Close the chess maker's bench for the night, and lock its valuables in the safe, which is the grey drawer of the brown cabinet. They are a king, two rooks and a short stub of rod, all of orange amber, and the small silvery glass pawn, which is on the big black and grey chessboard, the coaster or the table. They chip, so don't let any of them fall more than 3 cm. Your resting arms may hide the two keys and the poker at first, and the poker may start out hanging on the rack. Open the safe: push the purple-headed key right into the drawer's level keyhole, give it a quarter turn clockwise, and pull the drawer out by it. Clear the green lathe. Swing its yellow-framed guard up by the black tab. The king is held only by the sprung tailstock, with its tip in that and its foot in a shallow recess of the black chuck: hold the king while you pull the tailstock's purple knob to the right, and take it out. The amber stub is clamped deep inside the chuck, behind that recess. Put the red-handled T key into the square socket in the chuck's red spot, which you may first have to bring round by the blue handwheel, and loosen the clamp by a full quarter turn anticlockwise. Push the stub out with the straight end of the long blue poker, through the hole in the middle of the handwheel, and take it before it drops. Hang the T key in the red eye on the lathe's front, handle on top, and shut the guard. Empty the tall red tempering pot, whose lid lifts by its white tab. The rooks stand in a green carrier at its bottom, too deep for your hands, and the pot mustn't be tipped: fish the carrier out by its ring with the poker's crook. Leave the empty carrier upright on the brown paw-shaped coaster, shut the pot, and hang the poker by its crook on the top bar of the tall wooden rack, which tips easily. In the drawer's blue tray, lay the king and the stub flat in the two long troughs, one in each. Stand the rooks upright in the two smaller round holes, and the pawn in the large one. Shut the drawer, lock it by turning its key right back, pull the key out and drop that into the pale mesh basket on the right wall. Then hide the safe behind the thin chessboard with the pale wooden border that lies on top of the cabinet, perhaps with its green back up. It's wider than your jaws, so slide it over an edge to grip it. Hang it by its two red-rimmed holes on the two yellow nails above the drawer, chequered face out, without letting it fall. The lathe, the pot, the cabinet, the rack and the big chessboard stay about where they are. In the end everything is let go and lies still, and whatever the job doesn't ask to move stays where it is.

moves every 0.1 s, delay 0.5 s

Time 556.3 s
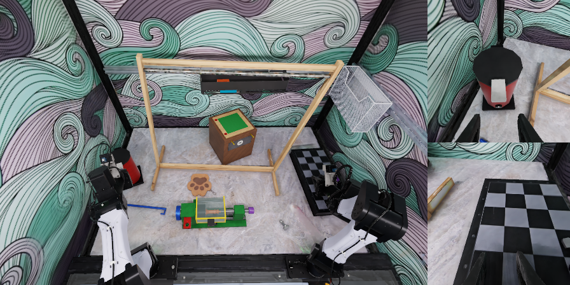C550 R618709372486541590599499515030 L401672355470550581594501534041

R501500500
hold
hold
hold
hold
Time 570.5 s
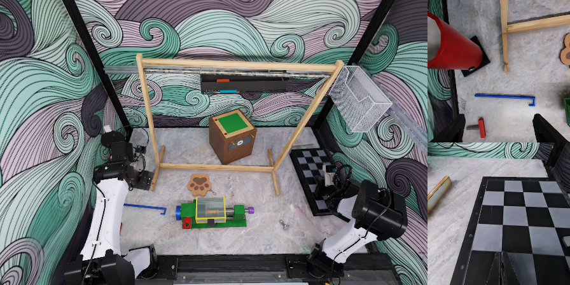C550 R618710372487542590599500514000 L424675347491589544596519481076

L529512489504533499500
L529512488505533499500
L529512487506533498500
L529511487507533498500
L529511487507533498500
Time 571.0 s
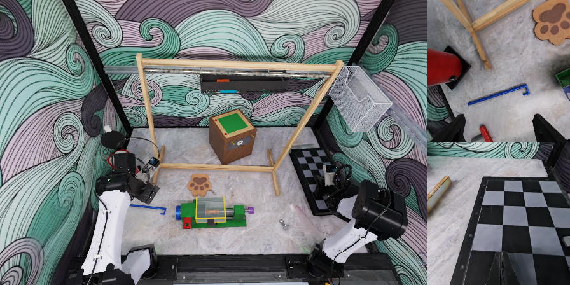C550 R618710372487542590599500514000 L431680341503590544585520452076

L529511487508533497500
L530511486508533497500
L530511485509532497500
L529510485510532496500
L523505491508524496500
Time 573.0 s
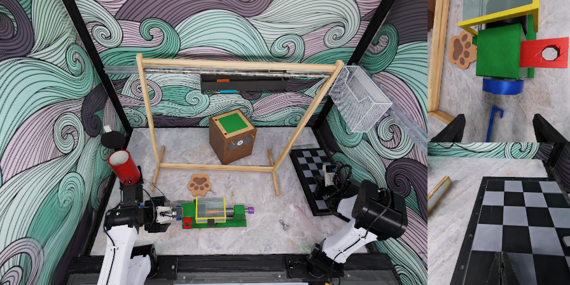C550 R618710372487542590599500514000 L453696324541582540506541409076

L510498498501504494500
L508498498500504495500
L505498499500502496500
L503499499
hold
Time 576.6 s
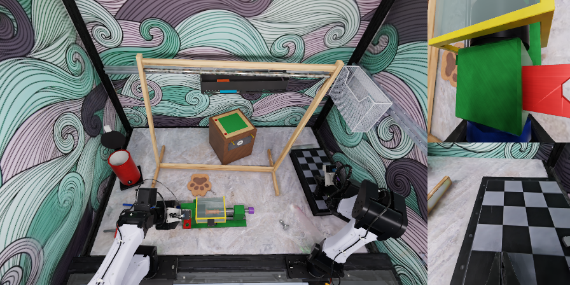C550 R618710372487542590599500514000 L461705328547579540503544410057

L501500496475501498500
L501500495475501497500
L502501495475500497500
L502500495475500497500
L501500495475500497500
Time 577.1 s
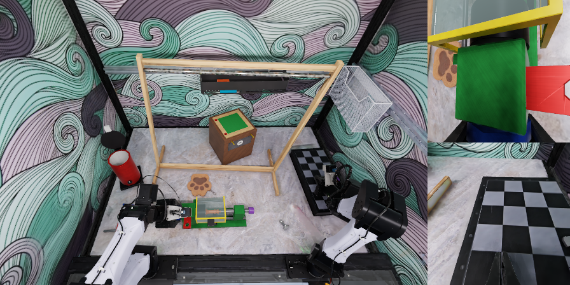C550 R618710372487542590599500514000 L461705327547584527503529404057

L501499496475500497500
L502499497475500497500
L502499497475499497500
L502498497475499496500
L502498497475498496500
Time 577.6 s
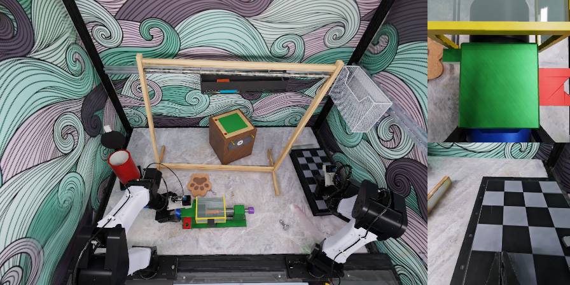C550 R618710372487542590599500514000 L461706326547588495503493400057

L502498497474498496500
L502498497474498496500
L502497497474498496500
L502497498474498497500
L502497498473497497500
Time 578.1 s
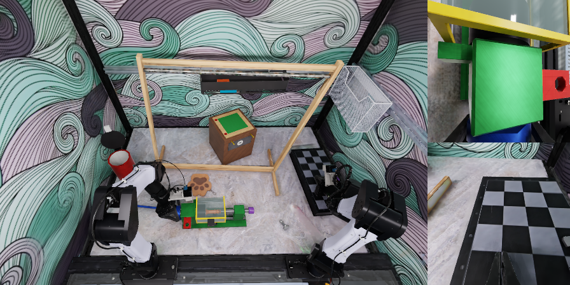C550 R618710372487542590599500514000 L461706325548580465502459409057

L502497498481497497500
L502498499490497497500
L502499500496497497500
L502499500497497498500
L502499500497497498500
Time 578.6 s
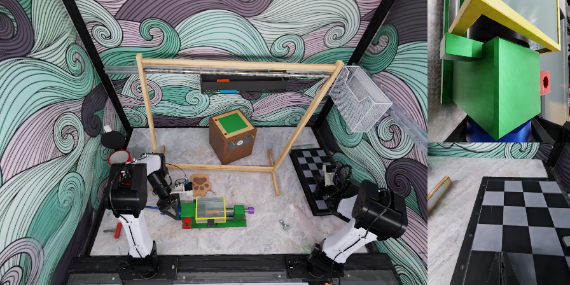C550 R618710372487542590599500514000 L461705324548565441502432426057

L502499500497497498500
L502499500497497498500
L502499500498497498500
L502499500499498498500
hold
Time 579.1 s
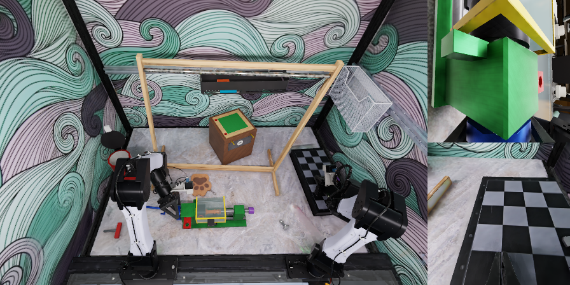C550 R618710372487542590599500514000 L461705324549559435501425434057

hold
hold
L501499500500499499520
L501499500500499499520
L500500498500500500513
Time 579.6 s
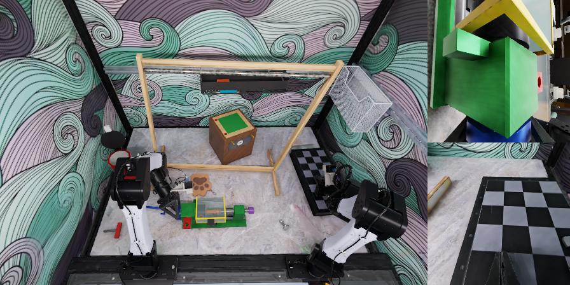C550 R618710372487542590599500514000 L461705324550557435502424435057

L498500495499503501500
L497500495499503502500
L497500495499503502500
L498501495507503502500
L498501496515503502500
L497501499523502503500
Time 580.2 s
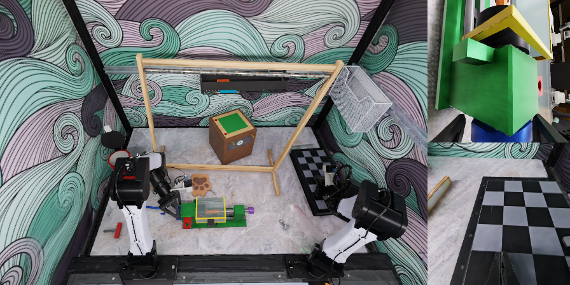C550 R618710372487542590599500514000 L462705325554556437502424435076

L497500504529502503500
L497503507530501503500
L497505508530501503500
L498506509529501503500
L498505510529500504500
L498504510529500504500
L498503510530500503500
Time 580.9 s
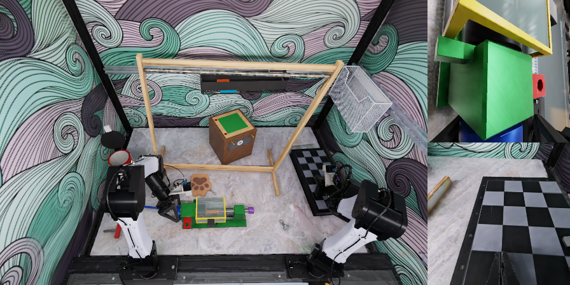C550 R618710372487542590599500514000 L462704323553567449502438421076

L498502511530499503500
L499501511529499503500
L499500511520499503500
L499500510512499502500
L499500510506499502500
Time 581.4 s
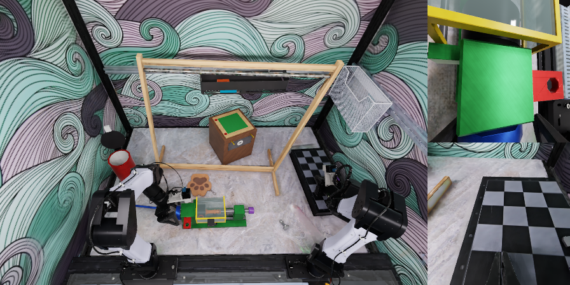C550 R618710372487542590599500514000 L461705324551583479502474403076

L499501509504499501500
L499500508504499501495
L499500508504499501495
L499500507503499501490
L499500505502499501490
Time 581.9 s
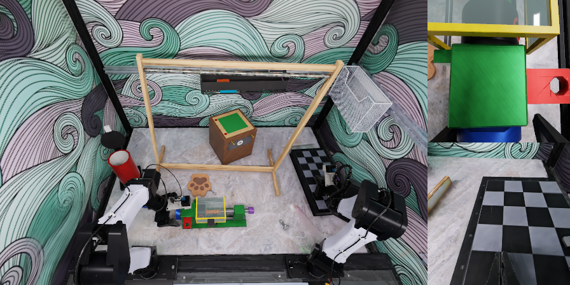C550 R618710372487542590599500514000 L461705324550586497502495400076

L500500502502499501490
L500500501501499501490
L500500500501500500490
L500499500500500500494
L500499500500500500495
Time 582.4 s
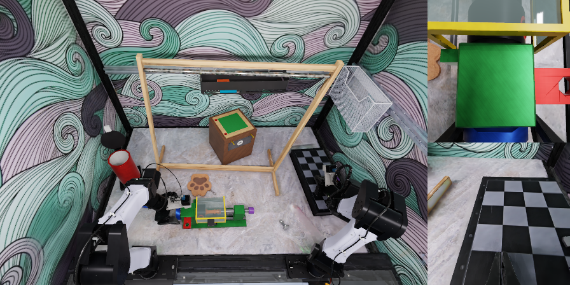C550 R618710372487542590599500514000 L461706326550587499502498400067

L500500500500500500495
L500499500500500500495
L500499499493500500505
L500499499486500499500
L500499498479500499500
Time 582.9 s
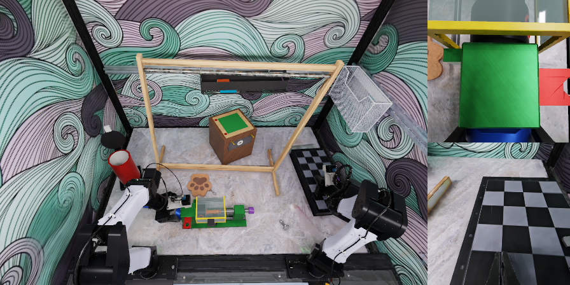C550 R618710372487542590599500514000 L461706326549587501503499400056

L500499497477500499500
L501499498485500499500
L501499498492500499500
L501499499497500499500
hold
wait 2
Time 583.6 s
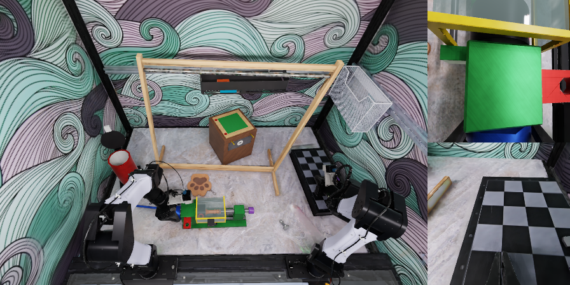C550 R618710372487542590599500514000 L461706326549586483503479402056

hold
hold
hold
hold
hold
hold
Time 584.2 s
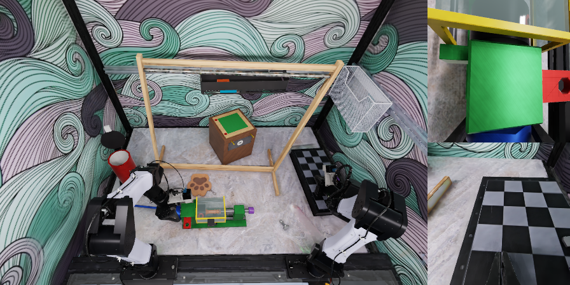C550 R618710372487542590599500514000 L461706326549585480503476403056

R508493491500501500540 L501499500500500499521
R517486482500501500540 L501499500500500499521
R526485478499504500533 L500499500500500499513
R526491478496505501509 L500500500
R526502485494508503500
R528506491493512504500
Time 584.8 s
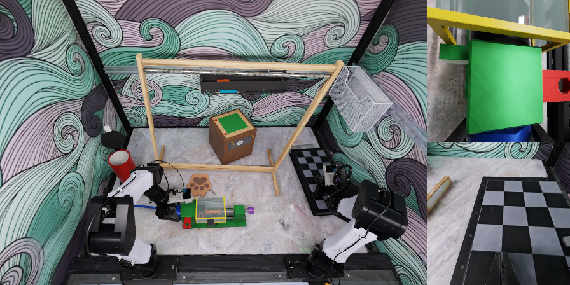C550 R618710372487542590599500514007 L461706326549585480503475403060

R532508494493515504500
R537508495493518503500
R528508496494514503500 L493486501
R517510496495510504500 L488473502499499501500
R507512497496505504500 L483461503
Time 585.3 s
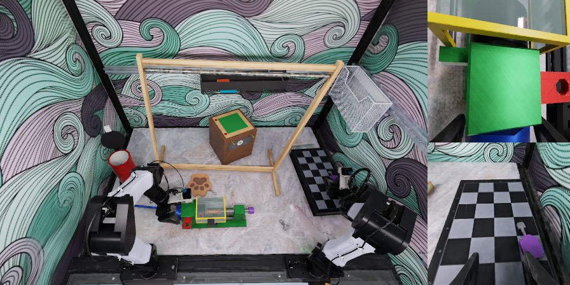C550 R632704365499542591600498502047 L462705326550584479503474403076

R504511498496503504500 L487468498
R502510498497502504500 L497469485496496503500
R502508499497502503500 L505468475493491505500
R501506499498502503500 L508468477494489506500
R501504499 L513473480495483506500
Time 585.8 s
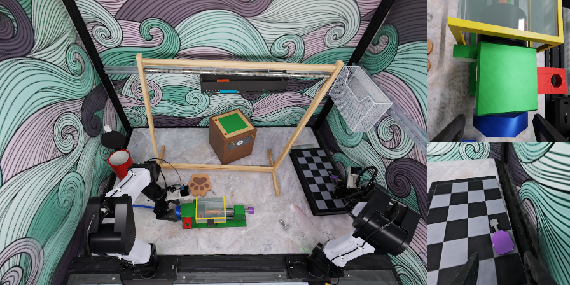C550 R641704364512545588599497488047 L459701328551584481505475403076

L517482482496478506500
L519489483497473506495
L521495486498470506495
L520499492499467505492
L520501498500466505492
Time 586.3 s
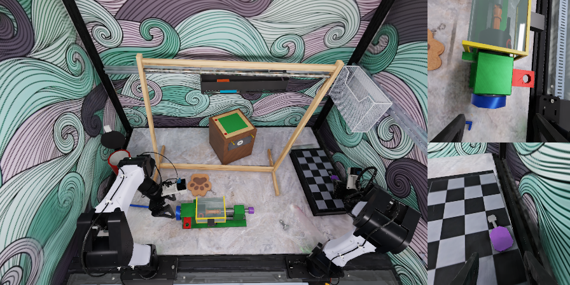C550 R641706363512548587599500486047 L459688325551585484512474404076

L518501502502464506492
L518500505503463506492
L518500507505462506492
L517500509505460505492
L517499512507459504492
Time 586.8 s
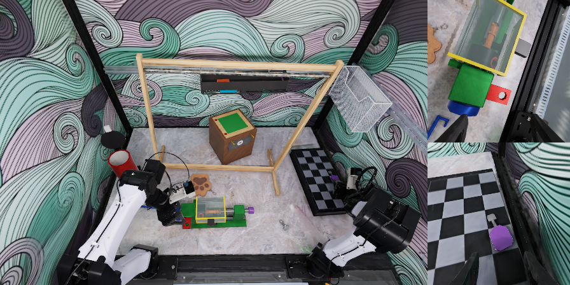C550 R641706363512548587599501485047 L468683316549587496538474411068

L517497513508458503492
L518496514509457503493
L518494514510457502500
L520490515512457501500
L521488515513458500500
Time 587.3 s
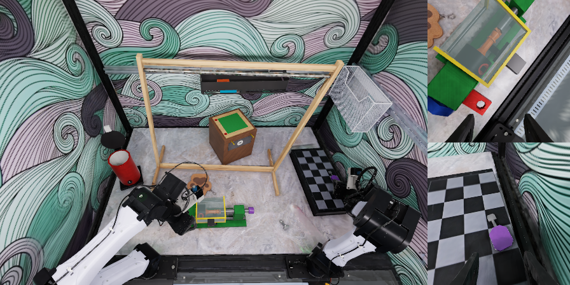C550 R641706363512548587599501485047 L477683310539591511567479429052

L519490513513460500500
L515490513512464500500
L512491512511469500500
L509493511511474500500
L507494509510479500500
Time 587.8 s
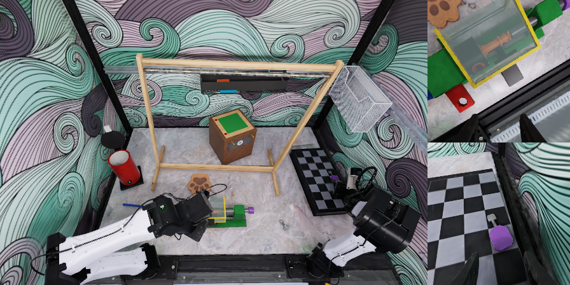C550 R641706363512548587599501485047 L484684307524594524588489454046

L506495508509483500500
L506495508509484501500
L507496507509486501500
L505496507509489501500
L503495508508492499500
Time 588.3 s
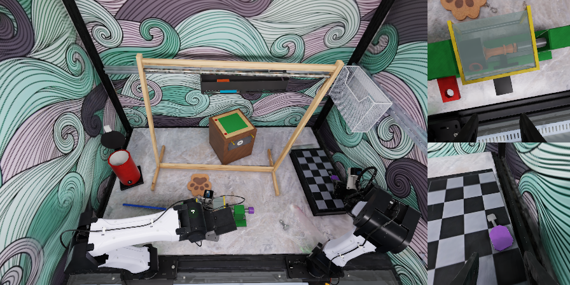C550 R641706363512548587599501485047 L491684306507594534599498486046

L501493509508494498500
L501492509508496498500
L502492509508497498500
L502493509508498499500
L502494508507499499500
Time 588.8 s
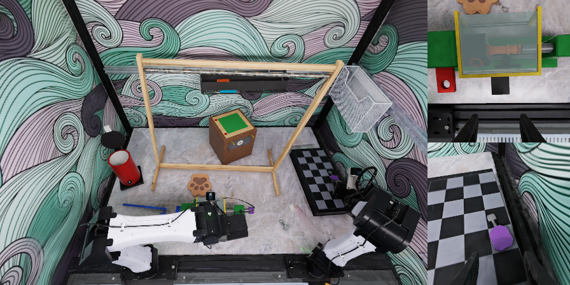C550 R641706363512548587599501485047 L493685306499594535600502499046

L501496506506499499500
L500498504504500500500
L500499502
hold
hold
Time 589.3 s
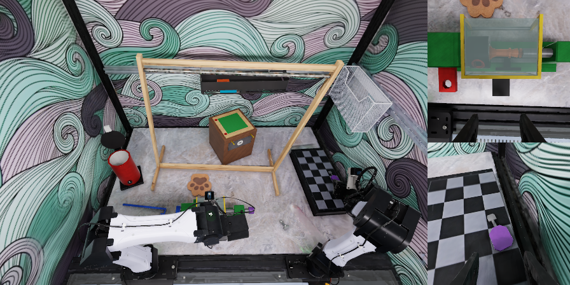C550 R641706363513548587599501485047 L493684306498592538600501503046

hold
hold
L501512503
L502523508499501499500
L502533511
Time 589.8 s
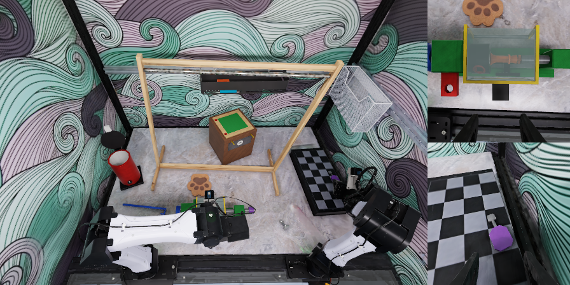C550 R641706363513548587599501485047 L493683308498591542600501503046

L503535514
L506524510499502498500
L507514506499502498500
L507506502499502498500
L503505501
L500505501498501500495
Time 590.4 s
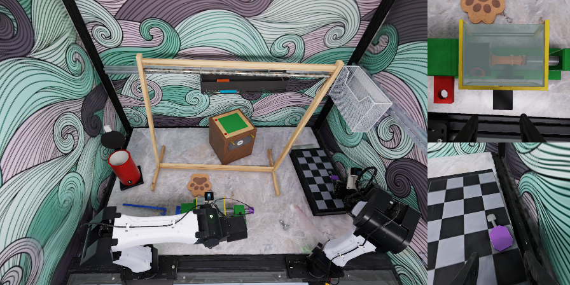C550 R641706363513548587599501485047 L492690310497591542600502503046

L499505500498501501495
L499504500498501501492
L499504499498501501492
L499503499498500500492
L499502499499500500492
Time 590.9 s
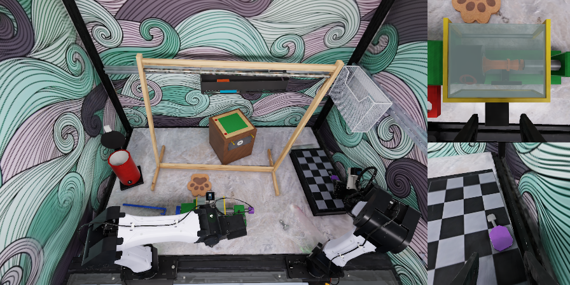C550 R641706363513548587599501485047 L494693312500590543600499502044

L500500499500500500492
L500500499500500500492
L501499500500500500492
L501499500500500500495
L501499500500500499495
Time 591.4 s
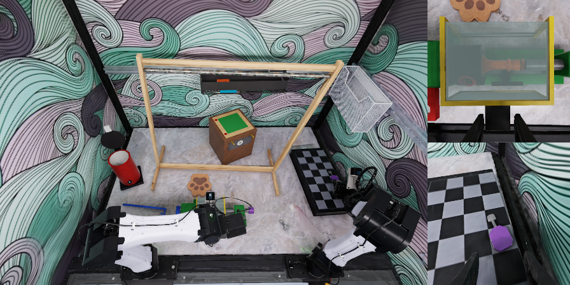C550 R641706363513548587599501485047 L494695312500591542600500501031

L501491503500500500506
L501484507
L501471516499500499500
L500460525
L500453538502501499500
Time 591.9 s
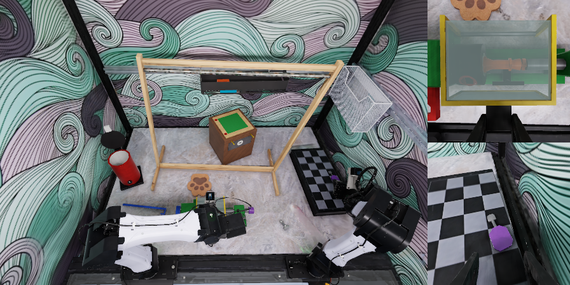C550 R641706363513548587599501485047 L493695312499591541600500502026

L500452548504501499500
L499460554505501500500
L499468557507501500500
L499477551509501501500
L499485554509501501500
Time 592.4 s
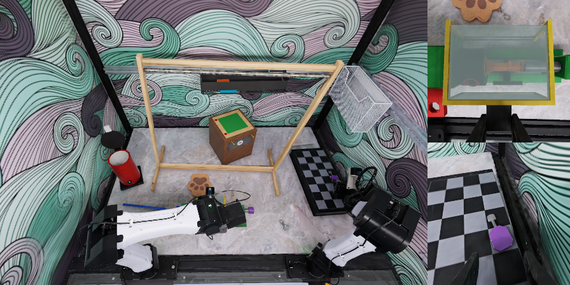C550 R641706363513548587599501485047 L493690314499594535600500502026

L499491559509502502500
L499494557509501502500
L499503558509501502500
L499511556507501502500
L500513550506501502500
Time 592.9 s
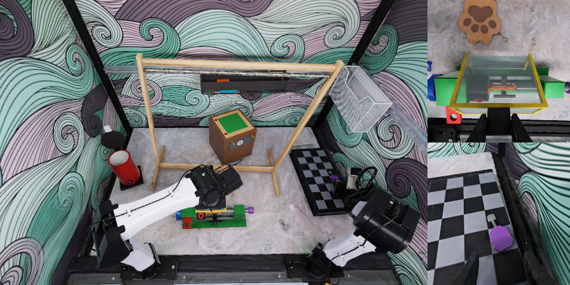C550 R641706363513548587599501485047 L493678328501596529600499502026

L500519545504502503500
L500521536502502503500
L501520528501502502500
L501520522
L502518517
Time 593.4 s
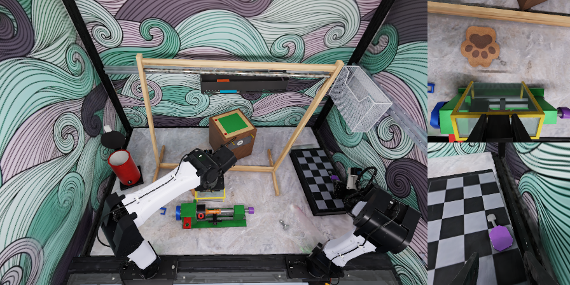C550 R641706363513548587599501485047 L492677345501594533600497503027

L501517514
L501515511
L501514510499501500500
L501514508
L501515509
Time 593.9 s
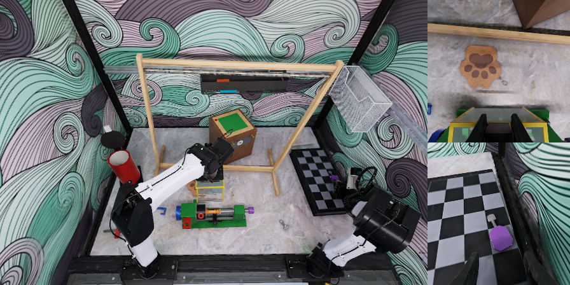C550 R641706363513548587599501485047 L492683357500594535600499503026

L501516509
L501516508
L501515507
L501512505
L501510504
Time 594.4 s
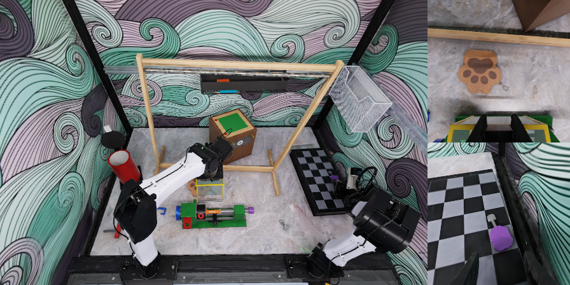C550 R641706363513548587599501485047 L492686360500594535600500502026

L501509503
L501509502
L501509502
L501508502
L501507501
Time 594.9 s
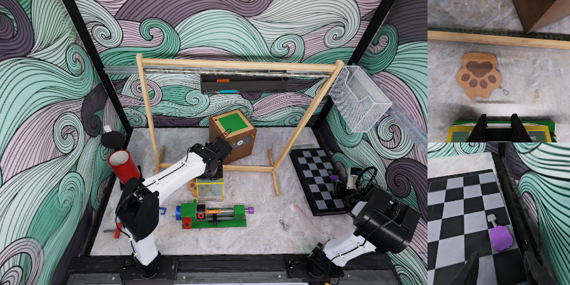C550 R641706363513548587599501485047 L492688362500594535600500502026

L501505500
L501503499
L501502498
L501501498
L501501498
L501501498
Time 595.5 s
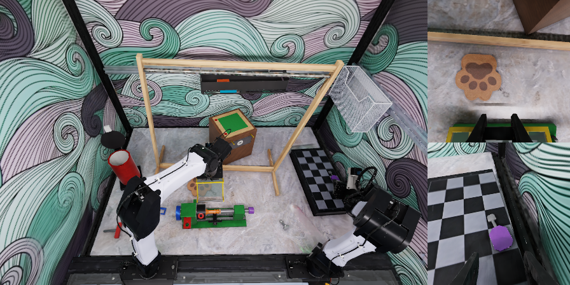C550 R641706363513548587599501485047 L492690363499593536600500502026

L501501498
L501501498
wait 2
R501503507 L500500499498500500517
R502506513 L500500499499500500517
R504508519 L500498500500499500511
R506505523 L498494500
R507502523501501497500 L497493500
R508502521502502497500 L497494500
R508503518501502497500 L498494500
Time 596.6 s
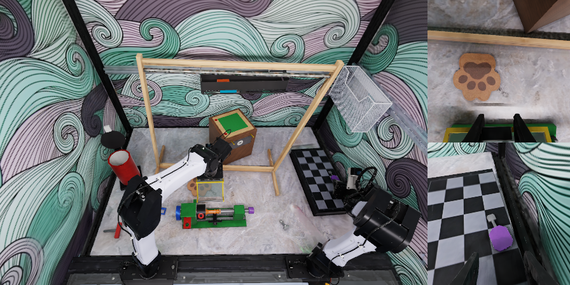C550 R641708364512549586599502485047 L493692363500594534600499501041

R507505517501502498500 L498494500
R507501513501502498500 L498480494501500500500
R506498509501502498500 L499467489501501500500
R505497506501502498500 L499465489
R504497505 L502466487504509497500
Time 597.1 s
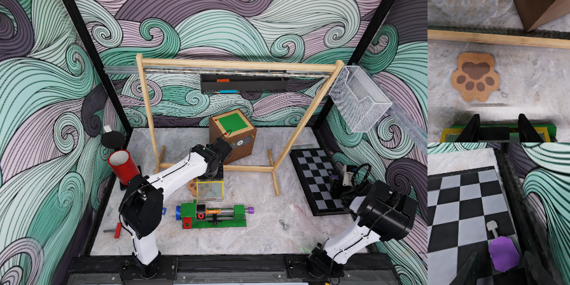C550 R642712370510549586599502487047 L493692363500594534600499501042

R504498505 L502472484504516497500
R499498505500500499495 L503481483504523497500
R494499505500497499495 L505489483504527497500
R490499505500494499500 L506495484504530497500
R488499504500493499500 L509496486505531496500
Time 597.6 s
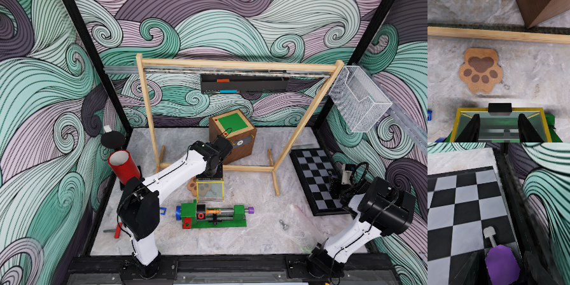C550 R643713372510549587599501487047 L491685359499595532600501500042

R484500504500491500500 L511494489506531495493
R482500503500489500500 L513493491507531494493
R480501503499488500500 L513495491507532493495
R480501502499488500500 L513497490507532493500
R484500502499491501500 L512499491507532493500
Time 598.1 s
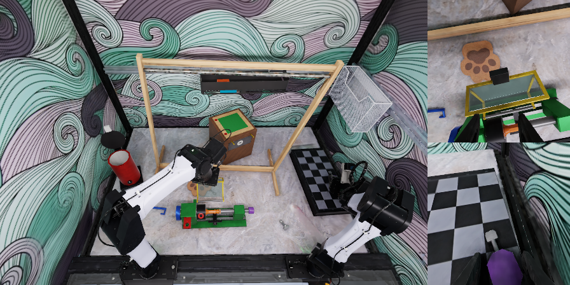C550 R642712374510548587599500488043 L489680350508595531597500476042

R488500501500493501500 L511500492508531493500
R492500501500495501500 L511503492508531492500
R493500501500496500500 L512505492508531492500
R494500501500496500500 L512506492508531492500
R494501500500497500500 L513507492508531492500
